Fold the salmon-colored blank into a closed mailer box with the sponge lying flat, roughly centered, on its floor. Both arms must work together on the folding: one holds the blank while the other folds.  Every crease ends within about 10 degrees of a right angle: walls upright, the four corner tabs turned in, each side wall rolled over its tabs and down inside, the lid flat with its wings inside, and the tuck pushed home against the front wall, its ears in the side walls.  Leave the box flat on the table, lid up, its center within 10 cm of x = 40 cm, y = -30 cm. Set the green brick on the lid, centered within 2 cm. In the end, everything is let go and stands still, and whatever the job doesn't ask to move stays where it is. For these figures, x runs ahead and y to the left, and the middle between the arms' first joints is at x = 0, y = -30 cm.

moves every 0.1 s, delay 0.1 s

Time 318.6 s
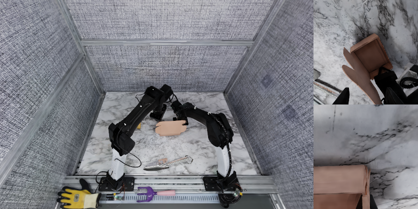C550 R541717373499600508600500506005 L503669362505598518538481590046

L497508492499489503500
L499506493500490502500
L498506493500490502500
L498507493500490502500
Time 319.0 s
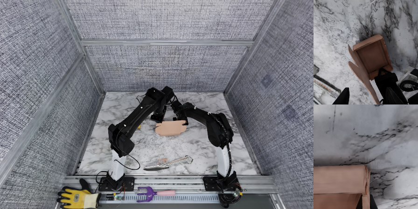C550 R541717373499600508600500506005 L504669359504598518530482594046

L498507496500492502500
L498507499500495503500
L497507502500497503500
L497508503500498503500
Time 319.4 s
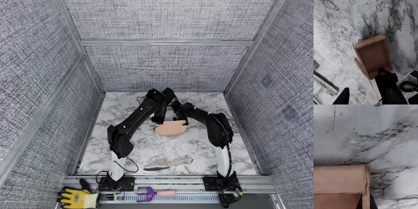C550 R541717373499600508600500506005 L504669357503598518524482595046

L497508502500499503500
L497508502500499503500
L498507502
L499504502
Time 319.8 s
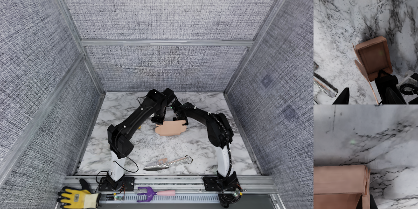C550 R541717373499600508600500506005 L503670357501598518523482596046

L500503501
L500503501
L500503500
L500503500
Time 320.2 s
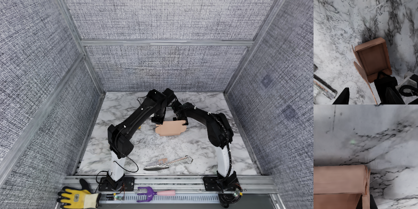C550 R541717373499600508600500506005 L503670358501598519523481595046

L500503500
L500502500
hold
hold
L499514501494501496511
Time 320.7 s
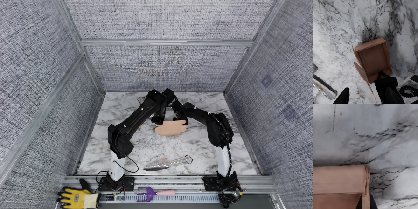C550 R541717373499600508600500506005 L503671358501598519523482596046

L498527502488502492511
L500536501485503489506
L501531503486503487500
L506525503488503487500
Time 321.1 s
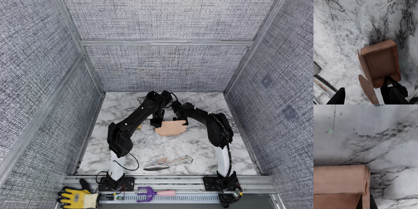C550 R541717373499600508600500506005 L501681358505600507522492597056

L509514501492504489500
L508514501494503492500
L506515500496502495500
L503516500496502496500
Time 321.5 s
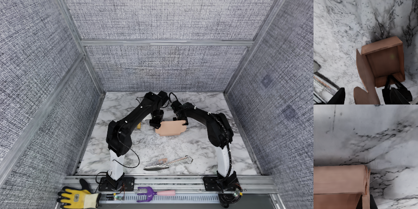C550 R541717373499600508600500506005 L502685358512599502524496597056

L502515501497501497500
L501512502498501497500
L501511502498501497500
L500511502498500497500
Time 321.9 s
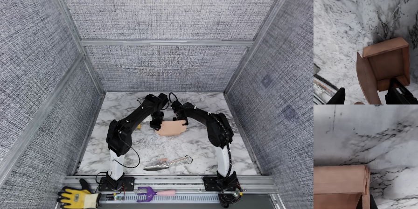C550 R541717373499600508600500506005 L503689358512599500524497597056

L500509502498500497500
L500506502498500497500
L500502502499500497500
L500501501498500497500
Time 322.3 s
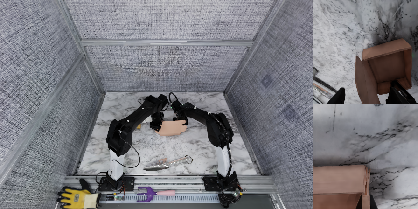C550 R541717373499600508600500506005 L503691358513599500524497597056

L499501500498501498500
L499501500498501498500
hold
hold
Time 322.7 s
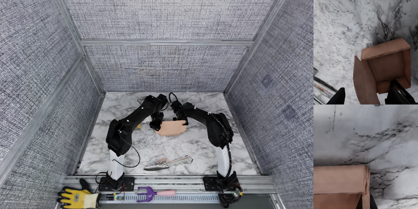C550 R541717373499600508600500506005 L503691358515599499524497597056

hold
hold
hold
hold
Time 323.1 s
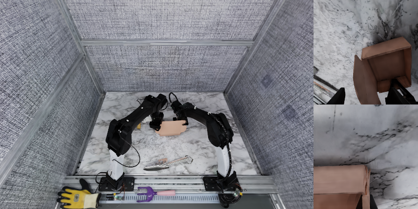C550 R541717373499600508600500506005 L503691358516599499525497597056

hold
L499501498500499501478
L498501496499499500478
L497501494500499500468
L498499494500499500479
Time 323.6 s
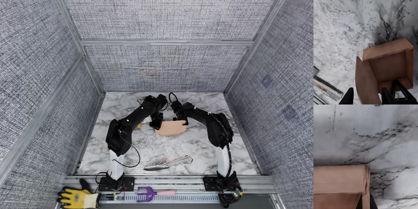C550 R541717373499600508600500506005 L502692357514599497525500597025

L499495497502499499481
L501491499503500498491
L501490500503500498500
L501492499
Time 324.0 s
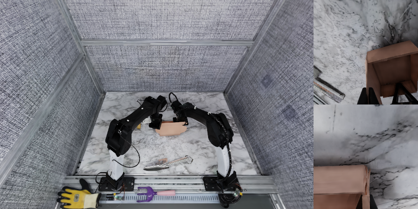C550 R541717373499600508600500506005 L502693356514599496525500597003

L501492499
L501492499
L501492500
L501492500
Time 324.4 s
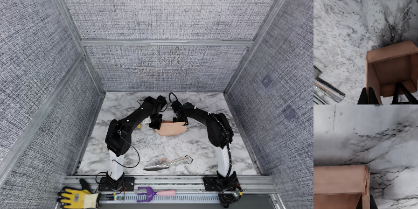C550 R541717373499600508600500506005 L502693356515599496525500597003

L501492498504500500500
L501493497506500500500
R501500500500499500517 L501495497507499500500
R502500500500499499517 L500497498508499501500
